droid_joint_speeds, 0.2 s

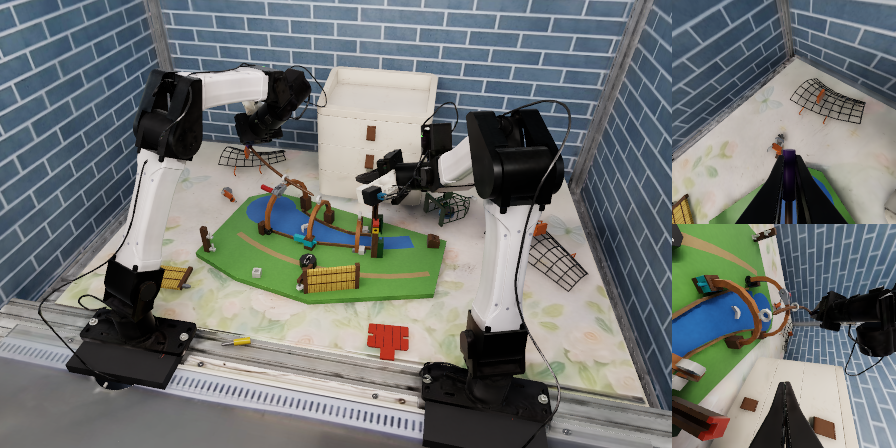R joints 19 104 57 16 -52 -109, 387 -41 160, 27 91 -32, 19 27 94, 0. L joints -21 123 109 -61 -47 -55, 480 257 177, 44 62 -65, 71 -68 -17, 12. Camera -467 -153 704, 77 15 -62, 20 -98 0

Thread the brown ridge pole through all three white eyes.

[0.00, 0.00, 0.00, 0.00, 0.00, 0.00, 1.00, -0.05, 0.01, 0.00, -0.10, -0.04, -0.17, 1.00]
